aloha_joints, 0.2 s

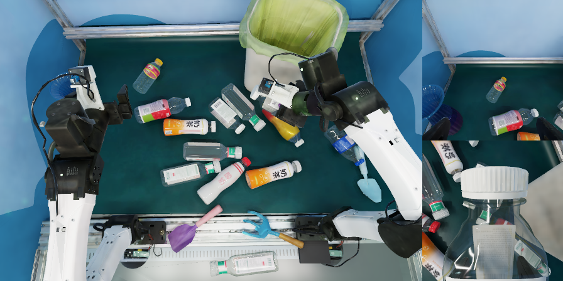R joints 26 86 88 -61 -8 -42, 326 -134 247, 39 32 -86, 88 -42 24, 49. L joints 1 55 58 -24 1 0, 339 311 332, 93 2 -36, 2 -100 0, 89. Camera 24 55 878, 31 0 -95, -2 -100 -1
[0.019, 0.958, 1.006, -0.410, 0.010, -0.007, 0.99, 0.450, 1.500, 1.530, -1.072, -0.132, -0.725, 0.55]

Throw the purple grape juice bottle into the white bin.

[0.019, 0.958, 1.006, -0.410, 0.010, -0.007, 1.00, 0.403, 1.509, 1.800, -1.174, -0.155, -0.709, 0.48]
